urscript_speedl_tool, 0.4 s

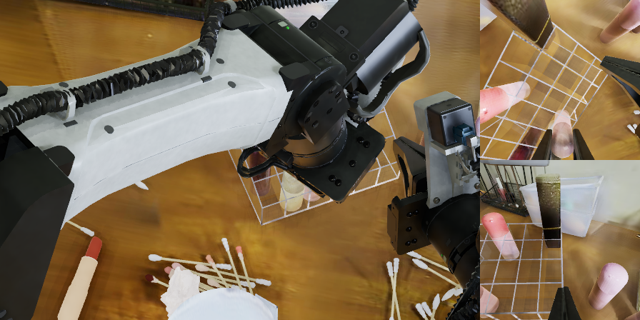R 154 719 445, -34 26 90, 93 -1 36, 1. L 74 694 421, 17 93 32, 78 7 -62, 20. Camera 765, 0 86 52, 100 0 0

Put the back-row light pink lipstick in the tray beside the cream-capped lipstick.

speedl(in_tool([0.001, 0.000, -0.001, 0.00, 0.00, 0.00]), a=5) # right
rq_move(255) # right
speedl(in_tool([-0.005, 0.000, 0.017, 0.00, -0.02, 0.00]), a=5) # left
rq_move(231) # left
